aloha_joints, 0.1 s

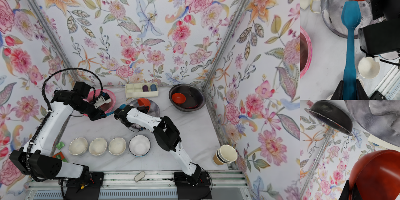R joints 54 130 113 -81 72 -109, 377 -50 186, 75 -59 -30, 44 78 -43, 6. L joints -9 83 90 -80 21 36, 280 197 254, 23 -40 -89, -76 -64 9, 19. Camera -125 -64 872, 64 0 -77, -1 -100 0
[-0.161, 1.447, 1.575, -1.390, 0.368, 0.627, 0.21, 0.947, 2.269, 1.973, -1.413, 1.263, -1.897, 0.06]

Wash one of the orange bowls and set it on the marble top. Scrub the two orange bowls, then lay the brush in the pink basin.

[-0.161, 1.447, 1.575, -1.390, 0.368, 0.627, 0.00, 0.973, 2.054, 1.792, -1.410, 1.061, -1.789, 0.00]
